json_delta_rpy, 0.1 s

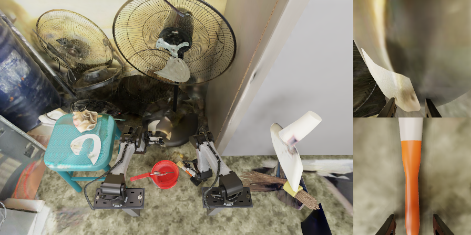R 197 -147 15, 15 14 -98, 70 -72 0, 45. L 501 164 64, 74 -20 -64, -63 12 -77, 36. Camera -171 0 1386, 52 -2 -85, -1 -100 1

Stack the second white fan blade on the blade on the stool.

{"right": {"position": {"x": 0.3, "y": 0.3, "z": -0.1}, "grip": 0.50}, "left": {"grip": 0.38}}
